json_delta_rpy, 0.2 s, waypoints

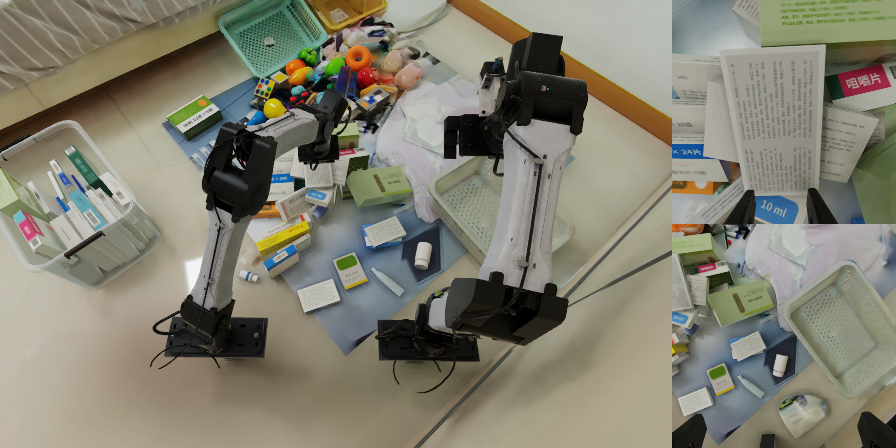R 277 -274 471, 48 -2 -88, -1 -100 2, 94. L 476 25 178, 37 5 -93, 9 -100 -2, 34. Camera -165 -33 998, 47 1 -88, 2 -100 0

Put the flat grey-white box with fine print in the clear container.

{"right": {"position": {"x": 0.0, "y": 0.1, "z": 0.1}}, "left": {"position": {"x": 2.6, "y": 2.2, "z": 4.7}, "rotation": {"roll": 0.2, "pitch": -0.7, "yaw": 0.6}, "grip": 0.37}}
